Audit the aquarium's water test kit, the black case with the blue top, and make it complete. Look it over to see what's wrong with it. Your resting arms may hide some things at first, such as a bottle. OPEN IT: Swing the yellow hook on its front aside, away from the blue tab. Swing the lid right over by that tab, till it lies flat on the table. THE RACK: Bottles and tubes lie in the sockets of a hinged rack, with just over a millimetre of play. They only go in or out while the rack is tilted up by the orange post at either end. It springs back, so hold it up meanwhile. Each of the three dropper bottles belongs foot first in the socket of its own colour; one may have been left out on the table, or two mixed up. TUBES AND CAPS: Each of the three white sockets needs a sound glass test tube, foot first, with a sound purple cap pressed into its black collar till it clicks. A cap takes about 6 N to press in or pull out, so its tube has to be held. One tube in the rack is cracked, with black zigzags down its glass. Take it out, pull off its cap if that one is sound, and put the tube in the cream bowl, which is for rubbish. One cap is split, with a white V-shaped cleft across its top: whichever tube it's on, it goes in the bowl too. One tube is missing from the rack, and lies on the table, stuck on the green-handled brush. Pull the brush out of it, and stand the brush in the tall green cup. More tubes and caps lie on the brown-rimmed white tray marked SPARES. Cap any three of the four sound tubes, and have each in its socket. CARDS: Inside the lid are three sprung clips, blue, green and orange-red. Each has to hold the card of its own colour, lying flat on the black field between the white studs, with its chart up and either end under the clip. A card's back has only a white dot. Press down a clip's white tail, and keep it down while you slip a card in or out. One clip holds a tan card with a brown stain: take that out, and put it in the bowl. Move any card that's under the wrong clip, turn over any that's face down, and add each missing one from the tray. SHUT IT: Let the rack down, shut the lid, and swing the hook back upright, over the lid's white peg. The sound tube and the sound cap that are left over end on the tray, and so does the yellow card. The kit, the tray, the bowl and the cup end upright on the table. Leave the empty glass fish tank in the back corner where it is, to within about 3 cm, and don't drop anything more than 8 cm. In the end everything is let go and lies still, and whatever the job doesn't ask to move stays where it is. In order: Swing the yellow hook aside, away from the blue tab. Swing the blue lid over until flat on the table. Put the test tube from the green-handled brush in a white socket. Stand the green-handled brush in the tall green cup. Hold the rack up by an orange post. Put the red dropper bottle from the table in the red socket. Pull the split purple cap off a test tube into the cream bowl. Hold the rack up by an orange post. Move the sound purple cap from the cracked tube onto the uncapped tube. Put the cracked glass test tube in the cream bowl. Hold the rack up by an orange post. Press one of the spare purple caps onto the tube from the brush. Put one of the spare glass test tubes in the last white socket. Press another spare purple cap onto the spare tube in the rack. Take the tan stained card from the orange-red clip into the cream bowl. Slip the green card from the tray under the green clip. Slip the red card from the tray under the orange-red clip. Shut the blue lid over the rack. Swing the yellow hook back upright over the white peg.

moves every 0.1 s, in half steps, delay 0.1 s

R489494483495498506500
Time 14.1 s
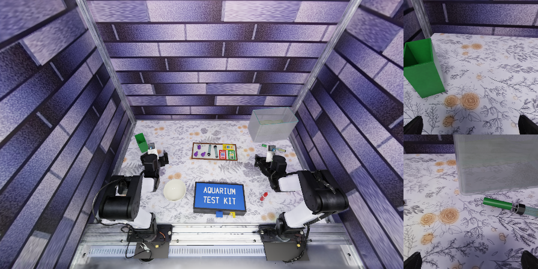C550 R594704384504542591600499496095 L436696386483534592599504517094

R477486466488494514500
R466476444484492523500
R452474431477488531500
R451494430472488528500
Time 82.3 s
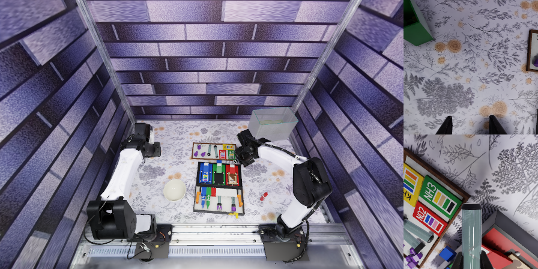C550 R554701375486594530546533418016 L445674369504587549600494503037

L564532427488536505500
L562534428488536505500
L560536427487534507500
L559538429487534507500
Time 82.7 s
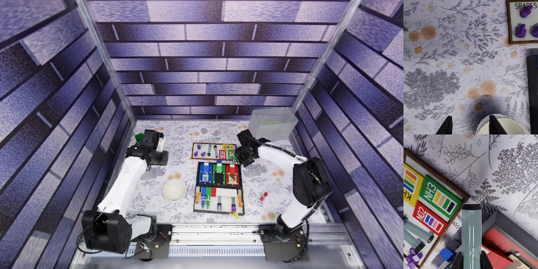C550 R554701375486594530546533418016 L456677359511589544599496484037

L559540429486532509500
L553542431486532509500
L552544430488530510500
L549546431488528510500
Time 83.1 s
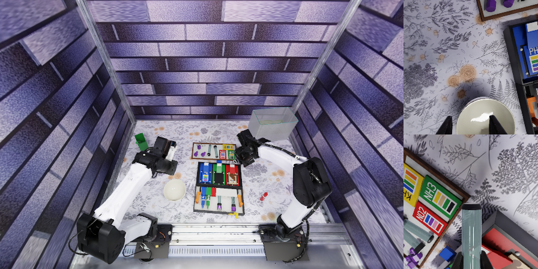C550 R554701375486594530546533418016 L467681350516591538594498465037

L549546431488528510500
L547548434489526508500
L546550436489526508500
L546550436489524508500
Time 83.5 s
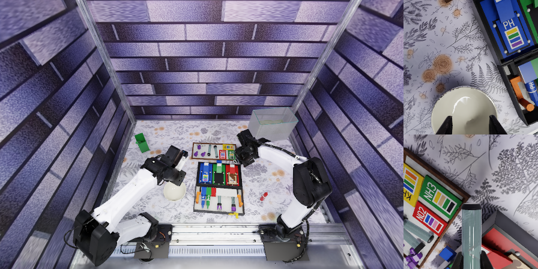C550 R554701375486594530546533418016 L476686340519593531587499450037

L549548440492524507500
L550550442492524507500
L545554447493522510500
L530546464494514508500
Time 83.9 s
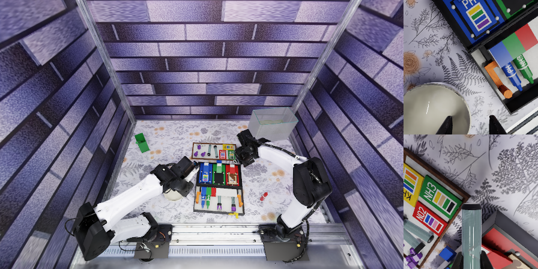C550 R554701375486594530546533418016 L487693329521595523575499434037

L524542472495510506500
L519538476495508504500
L520538474497510505500
L515538474496510507500
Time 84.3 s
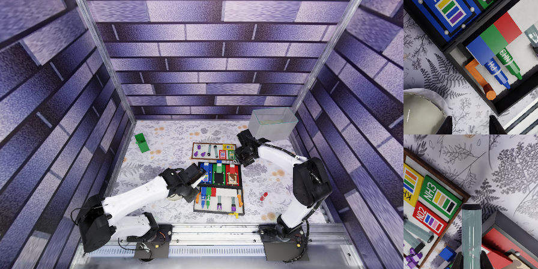C550 R554701375486594530546533418016 L491696325521596520571499429037

L510534480497506505500
L506530485497504505500
L503528486497504505500
L501528485496504507500
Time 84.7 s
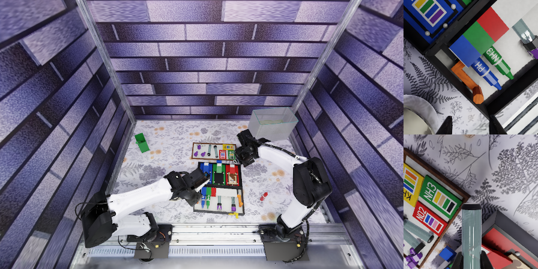C550 R554701375486594530546533418016 L495699323521596518567499426037

L501530485496504507500
L499530484496504507500
L496526487497502505500
L492522489497500505500
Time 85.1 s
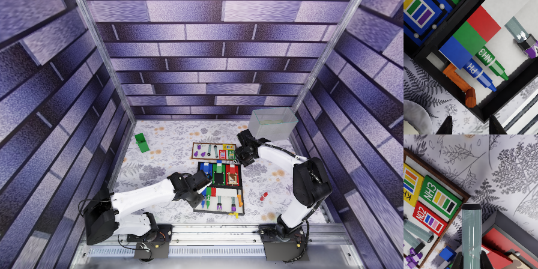C550 R554701375486594530546533418016 L497700321521596517564499424037

L490520493497500505500
L490520493497500505500
L490520493497500505500
L488520492497500505500
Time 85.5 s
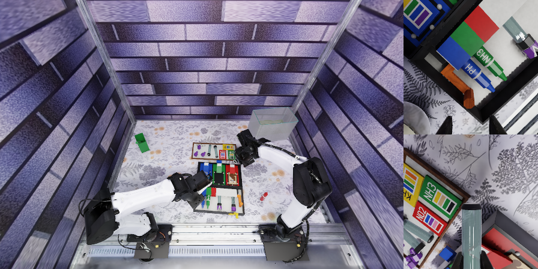C550 R554701375486594530546533418016 L497701321522596517565499424037

L489516495497500505500
L493510496
L498504499
hold
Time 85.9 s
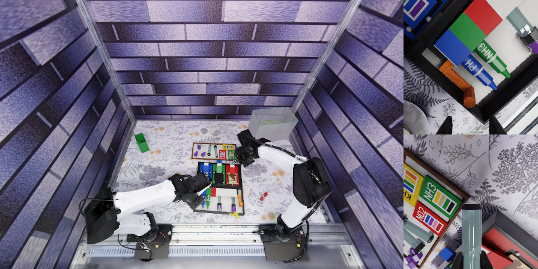C550 R554701375486594530546533418016 L496703320519597515564499424037

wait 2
L501508503
L504516505
L507528508
L511534510
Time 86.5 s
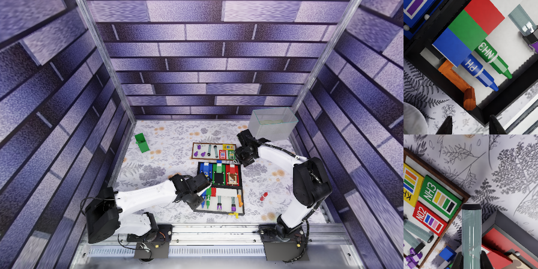C550 R554701375486594530546533418016 L496705320518597515565500424037

L514534512
L515534514
L514518512503500495500
L511508510504500493500
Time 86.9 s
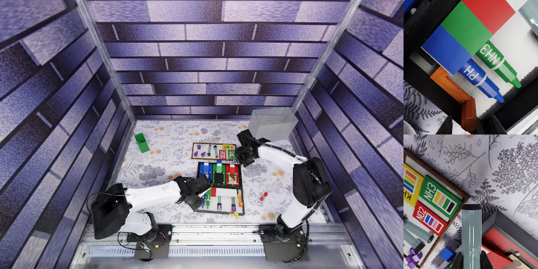C550 R554701375486594530546533418016 L496711320517597514564500424037

R493488478498492499490 L510498507503500495500
R486476457497482496490 L510498507503500495500
R477466434496472495490 L510500507503500495492
R470468417494464495490 L509498509503500495492
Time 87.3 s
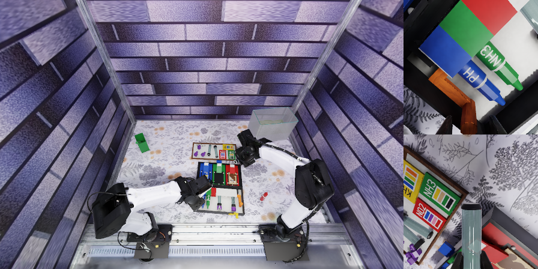C550 R553698371485594530549534420016 L496711321517597515565501424034

R472476414490464493490 L510498507503500495484
R474486410487462491490 L513498505501500494484
R473488408487460491490 L515498501498502490485
R476492411487462491490 L509496500498500495489
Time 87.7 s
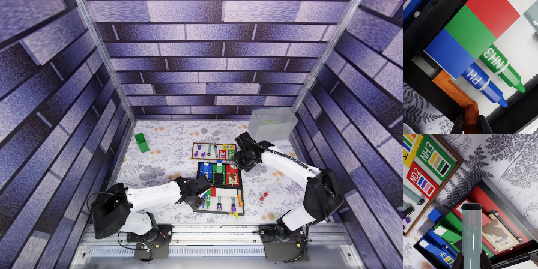C550 R548692359482595525563531429016 L497711321518597516565501424014

R475494409488462492490 L506496501499500497492
R476496407488462492490 L505496503499500497494
R478498412488464492490 L505496503499500497494
R478502412488462492490 L505492503492500498490
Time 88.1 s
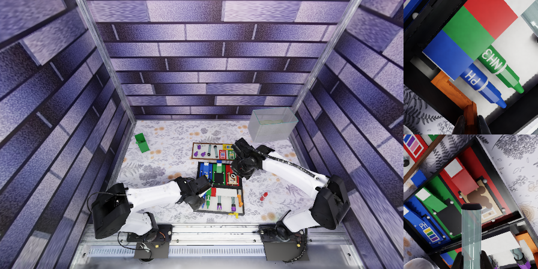C550 R544690346481596519576526441016 L497711321518597516565501424014

R478506412488462492490 L504488505486500497490
R480508416488464492490 L506486505482500500490
R478512415488464492490 L505480507473500500490
R478514412488464492490 L506476510466502501490
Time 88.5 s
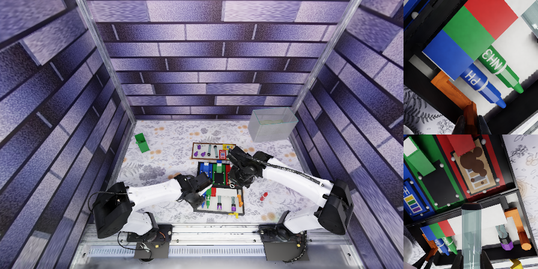C550 R540689334481597512586522455016 L497710322518598509565495424014

R479516418488464492490 L506476510466502501490
R478520415488464492490 L506476510464502500490
R478524417490464493490 L506478510464502500490
R479524418490466493490 L506478510466502501490
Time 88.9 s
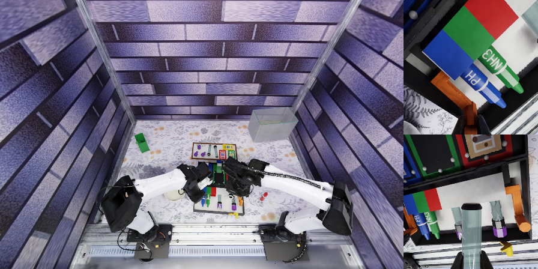C550 R535691321483598505594518471016 L497707323516598490565482427014

R484538438492474494490 L507480513466502501490
R491546460494484495490 L507482513468502501490
R494552472496490495490 L505484512470502501490
R488548480496492498490 L506486510476502499490
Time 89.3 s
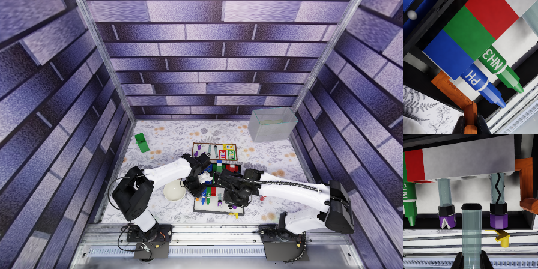C550 R535697312486599501597514481016 L497704325514595474566471431014

R485536486497494501490 L505490507483502498490
R486532497 L506492505490500497490
R489528503 L505494503495500497490
R491528509 L505496503
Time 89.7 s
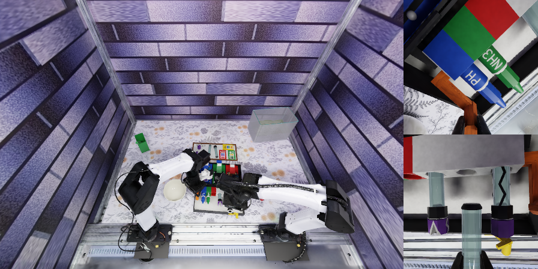C550 R534700311485599501597515483016 L497704325514594469566468432014

R495528511 L505496503
R496530512 L505496503
R499530511 L505496503
R498526508496496498490 L505496503
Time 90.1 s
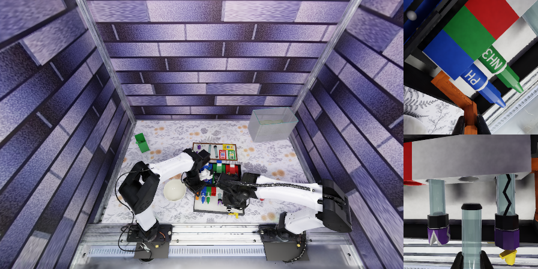C550 R533702313485599501597515482016 L497704326514594468566467433014

R496522503496496498490 L506496501
R496518500496496498490 L506496501
R496516498496496498490 L506498501
R499516497496496495490 L506498501
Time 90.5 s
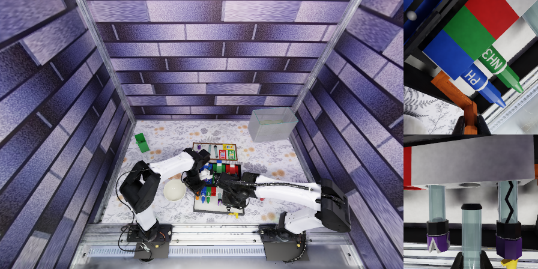C550 R533703314484599501597516483016 L497704326514593467566467433014

R499516497496496495490 L506498501
R499514497 L504498500
R498506499 L504498500
L504498500
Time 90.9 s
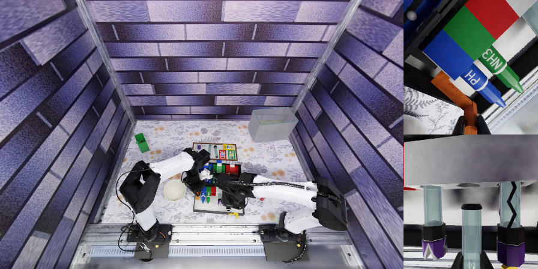C550 R533705313486599499598514484016 L497704326514593467566466433014

L504498500
L504498500
L504498500
L504498502
L504498502
R500502504495500502490 L504498500
R499502511489498503490 L504498502
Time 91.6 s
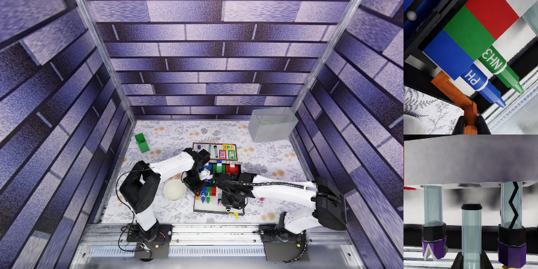C550 R533705314486599498598514484016 L497704326514593467566466433014

R499504515485498503490 L504498502
R494500512484496505490 L504498502
R489494508489494508490 L504498502
R486488502494494508490 L504498502
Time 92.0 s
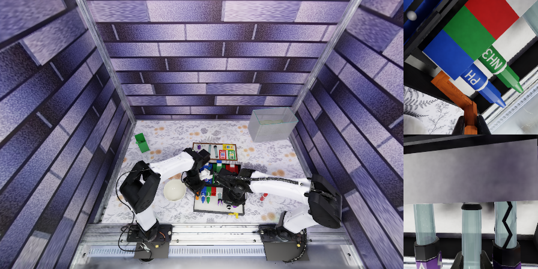C550 R534707316485599491597513482016 L497704326514593467566466433014

R487488500499494506490 L504498502
R488488501500496504490 L504498502
R487488503 L504498502
R487488503 L504498502
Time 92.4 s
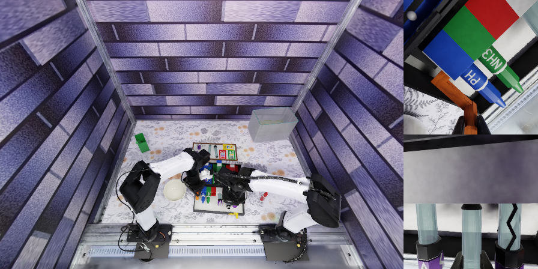C550 R534707316484598490598514484016 L497704326514593467566466433014

R492490503 L504498502
R496496498 L504498502
L504498502
hold
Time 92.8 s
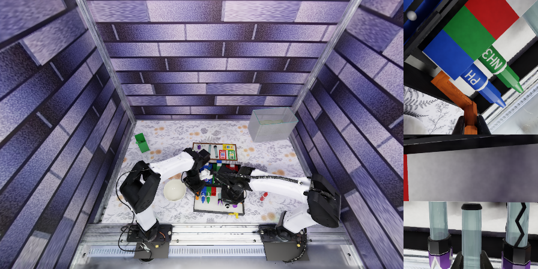C550 R533706317483598490597516484016 L497703326514593467566466433014

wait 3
R504502502
R505504507498500499490
R504504506
R503504504
hold
hold
R500502504
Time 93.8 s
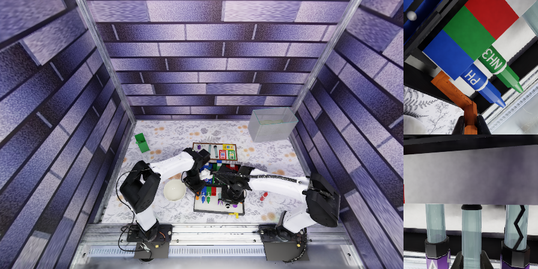C550 R533706317483598490598515484016 L497703326514593467566466433014

R501504507
R502506510
R501506512
R500504509
R496502507
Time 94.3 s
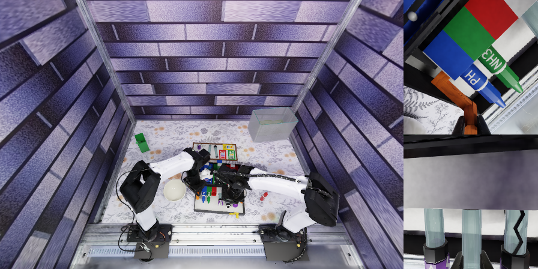C550 R534707318484598489598514484016 L498703326515593467566466433014

R495502504
R495502504
R495500504
R497500505
R497502505
R498502504
hold
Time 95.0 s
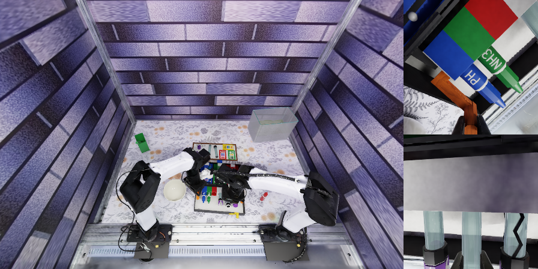C550 R534707318484598489598514484016 L498703326515593467566466433014

hold
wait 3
R500502504500500500509
R500504509
R501508516
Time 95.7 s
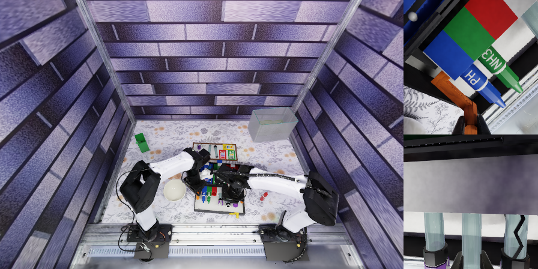C550 R534708319484598489598514484017 L498703326515593467566466433014

R501510521
R502506514
R500504513
R501502512
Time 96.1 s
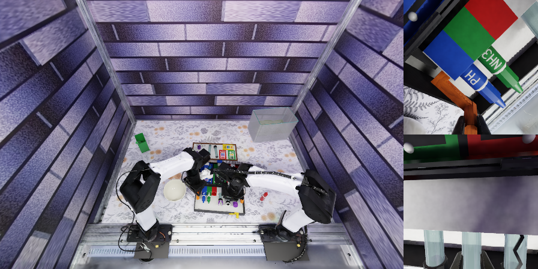C550 R534709322484598489598514484017 L498703326515593467566466433014

R502504514
R502504514499500502500
R501504516
R500504513
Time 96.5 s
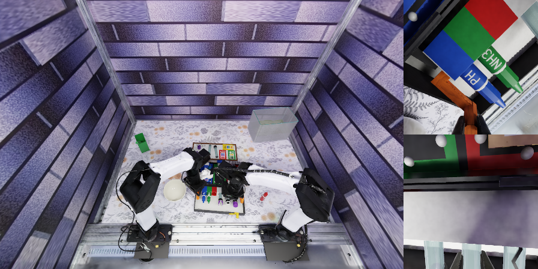C550 R534710324483598489597515483017 L498703326515593467566466433014

R500502509
R500500504
hold
hold
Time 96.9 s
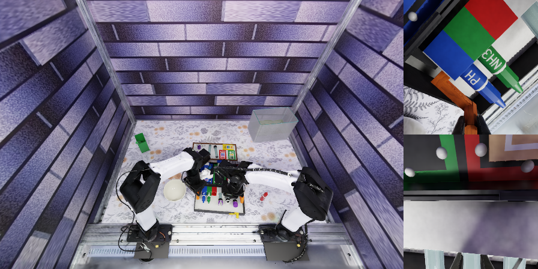C550 R534711325483598489597515484017 L498703326515593467566466433014

hold
hold
R499498502500500500514
R500498500500500500510
R502500501500500500505
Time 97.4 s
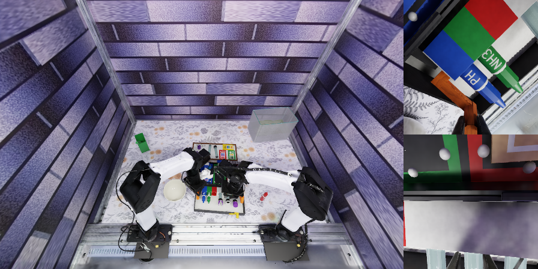C550 R534711325483598489597516484025 L498703326515593467566466433014

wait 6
R504484497
R508468497
R513436500
R519410503499502502500
